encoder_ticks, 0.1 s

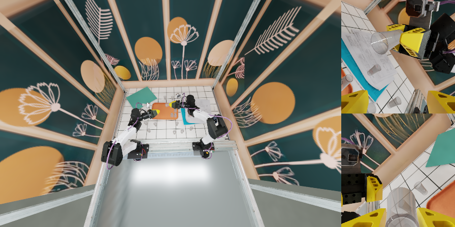R joints 26 90 51 31 -54 33, 328 -14 246, 21 97 -9, 74 -21 -64, 25. L joints -16 60 27 27 49 -46, 260 99 244, 41 -91 -6, -56 -31 77, 51. Camera -167 -11 946, 49 0 -87, -3 -100 -2
2347,3072,2630,2398,1435,2429,25,1869,2726,2358,2357,2608,1520,51

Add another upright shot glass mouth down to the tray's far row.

2332,3150,2808,2002,1432,2112,11,1894,2663,2403,2010,2588,1764,52
